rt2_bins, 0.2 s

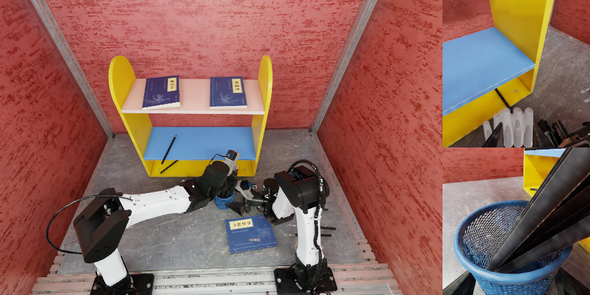R 305 -71 52, 27 95 -19, 96 -28 -2, 79. L 344 -81 189, 74 -51 -44, -57 -82 -1, 28. Camera -125 -22 855, 66 -2 -75, -3 -100 0

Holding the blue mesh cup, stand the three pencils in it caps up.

0 128 128 128 128 128 128 52 127 128 127 128 128 128 191
